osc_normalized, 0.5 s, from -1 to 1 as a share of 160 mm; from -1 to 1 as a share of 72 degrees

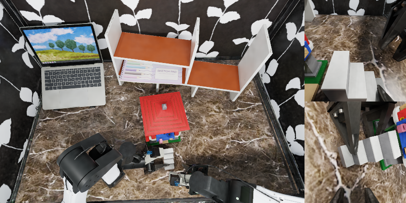R 139 -92 64, 52 43 -74, 85 -18 50, 31. L 190 -24 39, 11 -96 -26, -99 -12 1, 51. Camera 22 40 818, 49 -2 -87, -3 -100 1

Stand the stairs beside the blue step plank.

[0.000, 0.000, 0.000, 0.000, 0.000, 0.000, 0.34, 0.002, 0.004, -0.041, 0.005, 0.008, 0.001, 0.25]
